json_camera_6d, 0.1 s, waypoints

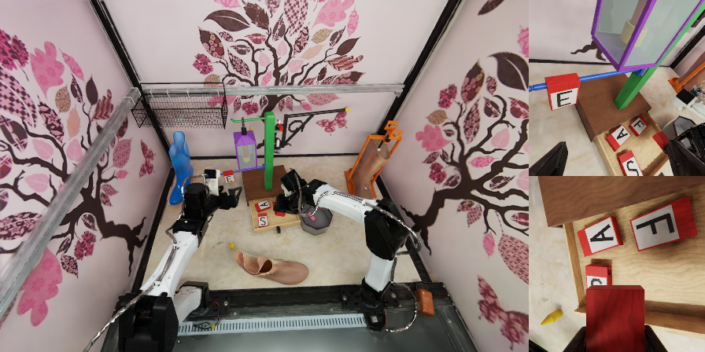R 68 144 912, -41 41 81, 91 20 36, 41. L -132 50 815, 46 -42 79, 87 3 -49, 87. Camera 911, 0 -64 -77
{"right": {"position": [0.068, 0.144, 0.912], "rotation": [0.019, -0.888, 0.460, 0.912, 0.204, 0.355], "gripper": 0.041}, "left": {"position": [-0.132, 0.050, 0.815], "rotation": [-0.182, -0.907, -0.378, 0.871, 0.029, -0.490], "gripper": 0.087}}

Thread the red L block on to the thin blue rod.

{"right": {"position": [0.034, 0.119, 0.839], "rotation": [0.141, -0.710, 0.689, 0.724, 0.549, 0.417], "gripper": 0.000}, "left": {"position": [-0.091, 0.055, 0.775], "rotation": [-0.332, -0.837, -0.434, 0.619, 0.154, -0.770], "gripper": 0.089}}
